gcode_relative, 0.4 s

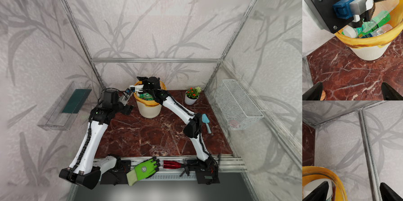R 485 156 364, 72 68 -14, 29 -11 95, 74. L 309 213 342, 74 -27 -62, -51 -82 -25, 82. Camera -122 68 888, 64 -1 -77, -1 -100 1

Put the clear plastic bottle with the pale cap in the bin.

T1 G91 G1 X-25.0 Y-50.8 Z0.5 A2.3 B8.8 C-3.2 S73.9
T2 G91 G1 X0.0 Y0.0 Z0.0 A0.0 B0.0 C0.0 S83.6
